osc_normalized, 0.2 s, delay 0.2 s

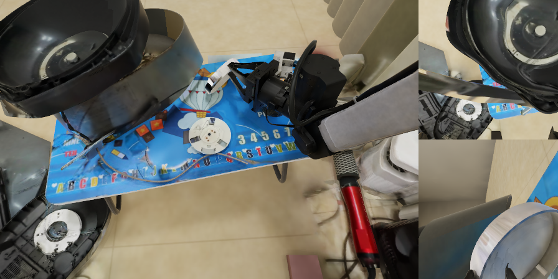R 473 -35 83, 67 74 -12, -7 -9 -99, 21. L 279 353 313, 46 0 -89, 0 -100 1, 92. Camera 105 2 453, 46 3 -89, 3 -100 -2

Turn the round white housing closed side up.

[-0.003, 0.000, -0.002, 0.000, 0.000, 0.000, 0.43, 0.000, 0.000, 0.000, 0.000, 0.000, 0.000, -1.00]
